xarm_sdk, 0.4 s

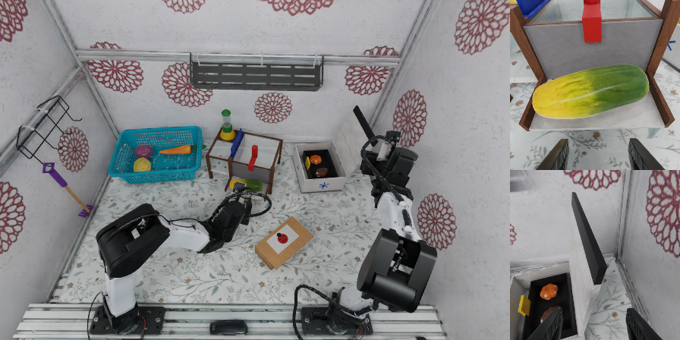R 444 -459 256, 94 -12 -33, -14 -99 -6, 53. L 369 -20 92, 89 -26 -37, -29 -96 -3, 50. Camera -147 -51 881, 64 -1 -77, 0 -100 2
right.set_servo_cartesian([444.0, -458.9, 255.5, -169.5, -70.2, -18.2])
right.set_gripper_position(493)
left.set_servo_cartesian([369.2, -20.4, 92.3, -175.4, -68.5, -21.3])
left.set_gripper_position(460)

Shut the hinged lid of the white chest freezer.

right.set_servo_cartesian([491.1, -464.3, 254.3, -169.0, -72.4, -18.6])
right.set_gripper_position(483)
left.set_servo_cartesian([368.5, -16.9, 99.1, -179.2, -69.7, -16.7])
left.set_gripper_position(459)
